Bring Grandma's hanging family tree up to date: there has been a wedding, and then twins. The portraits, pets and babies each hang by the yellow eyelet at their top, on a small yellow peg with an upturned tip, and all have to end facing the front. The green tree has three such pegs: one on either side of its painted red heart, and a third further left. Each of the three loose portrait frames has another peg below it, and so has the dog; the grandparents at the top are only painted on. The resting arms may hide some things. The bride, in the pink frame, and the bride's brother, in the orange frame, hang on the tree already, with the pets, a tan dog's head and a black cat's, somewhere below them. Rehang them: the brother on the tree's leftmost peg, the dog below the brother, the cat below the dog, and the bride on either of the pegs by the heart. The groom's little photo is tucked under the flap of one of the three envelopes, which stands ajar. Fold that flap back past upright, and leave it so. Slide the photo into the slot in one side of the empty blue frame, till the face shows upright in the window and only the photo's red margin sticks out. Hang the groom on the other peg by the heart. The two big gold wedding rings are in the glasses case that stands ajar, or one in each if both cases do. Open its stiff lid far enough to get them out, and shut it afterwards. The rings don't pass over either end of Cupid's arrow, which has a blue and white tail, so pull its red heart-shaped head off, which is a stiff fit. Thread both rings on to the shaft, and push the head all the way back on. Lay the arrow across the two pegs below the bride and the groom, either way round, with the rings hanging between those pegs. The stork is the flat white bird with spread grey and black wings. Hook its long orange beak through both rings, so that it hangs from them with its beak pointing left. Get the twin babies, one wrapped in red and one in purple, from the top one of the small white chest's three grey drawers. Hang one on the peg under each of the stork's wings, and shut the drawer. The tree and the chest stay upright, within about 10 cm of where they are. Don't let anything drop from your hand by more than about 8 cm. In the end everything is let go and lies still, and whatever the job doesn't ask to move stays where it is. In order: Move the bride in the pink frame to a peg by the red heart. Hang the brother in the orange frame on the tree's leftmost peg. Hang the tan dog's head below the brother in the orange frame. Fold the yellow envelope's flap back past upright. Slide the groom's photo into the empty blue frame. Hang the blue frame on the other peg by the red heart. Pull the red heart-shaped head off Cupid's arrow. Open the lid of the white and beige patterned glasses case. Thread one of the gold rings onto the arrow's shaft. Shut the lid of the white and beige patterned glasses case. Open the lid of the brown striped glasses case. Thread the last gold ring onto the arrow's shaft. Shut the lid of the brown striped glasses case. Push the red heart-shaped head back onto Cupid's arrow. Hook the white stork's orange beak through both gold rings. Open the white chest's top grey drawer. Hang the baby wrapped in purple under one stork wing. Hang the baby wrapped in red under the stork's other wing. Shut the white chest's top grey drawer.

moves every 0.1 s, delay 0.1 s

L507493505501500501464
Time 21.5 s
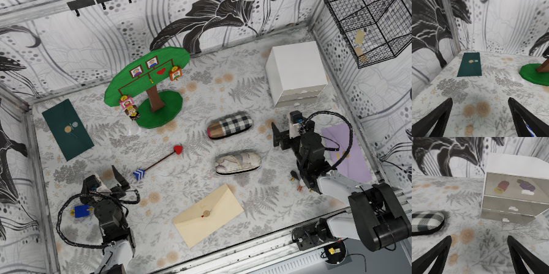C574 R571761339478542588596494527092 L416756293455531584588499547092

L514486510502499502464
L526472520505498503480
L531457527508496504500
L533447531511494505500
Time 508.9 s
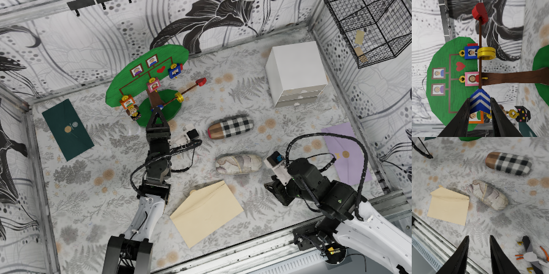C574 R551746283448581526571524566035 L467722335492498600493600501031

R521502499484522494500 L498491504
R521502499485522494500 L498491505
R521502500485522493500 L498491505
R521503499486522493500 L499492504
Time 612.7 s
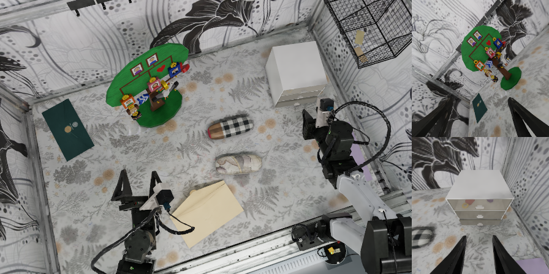C574 R588747343486543589599502515044 L457712287488501599569572508091

R500493518504498499500
R500492515504498499500
R500491512504498499500
R500490510504498499500
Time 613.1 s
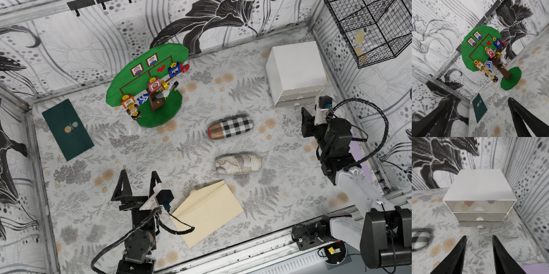C574 R588748345486543589599502515044 L457712287488501599569572508091

R501491509504498499500
R501492509504499499500
R501492509504499498500
R501493509503499498500
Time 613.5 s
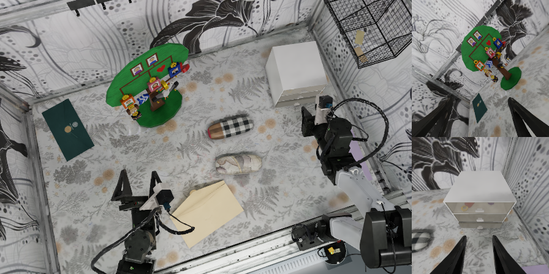C574 R588747345485542590599502515044 L457712287488501599569572508091

R501494508503499498500
R501494508502499499500
R501494508502498499500
R500494508502498499500
R501495508502499498500
R501495508502499498500
R501495508502499498500
R501495508502499499500
R501495508502499499500
R501495506
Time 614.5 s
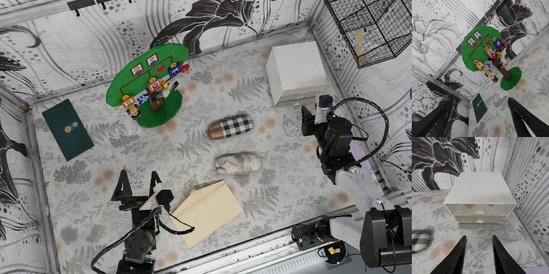C574 R588747346485542590599501516044 L457712287488501599569572508091

R501495505
R501495505
R501495505
R501495505
R501495505
R501497504
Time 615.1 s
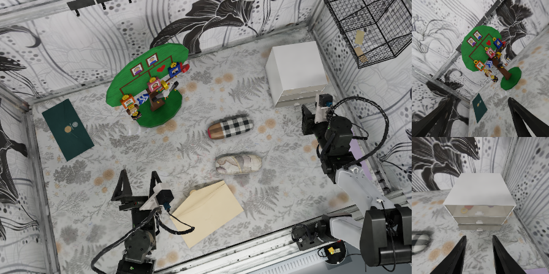C574 R588746347485541590599501516044 L457712287488501599569572508091

R500498502
hold
hold
R498502506
R497504512501500500500
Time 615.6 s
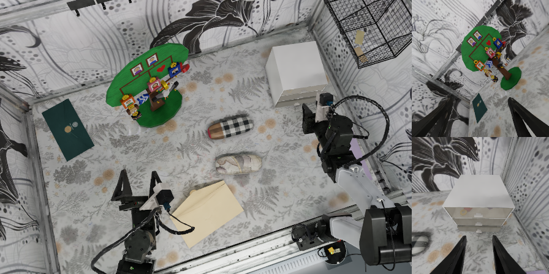C574 R588746348485540590599500516044 L457712287488501599569572508091

R496505515
R495504514
R496500512503501501500
R497498510503501501500
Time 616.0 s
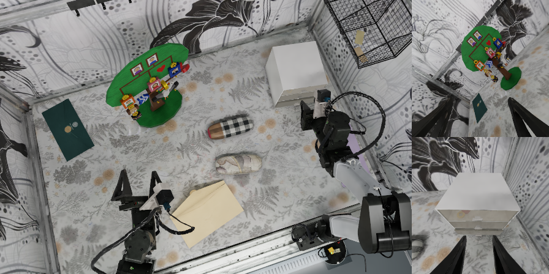C574 R588748352485541590599500516044 L457712287488501599569572508091

R496499509
R496500509
R495501509
R495502508501502501500
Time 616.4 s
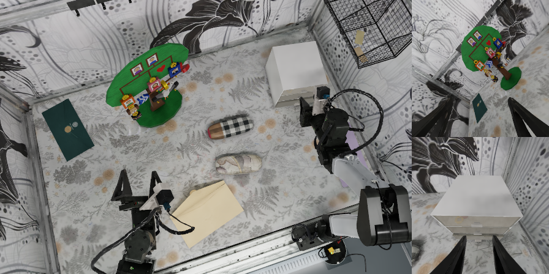C574 R588748355486539591599500516044 L457712287488501599569572508091

R496501504
R497500502
R498499501
hold
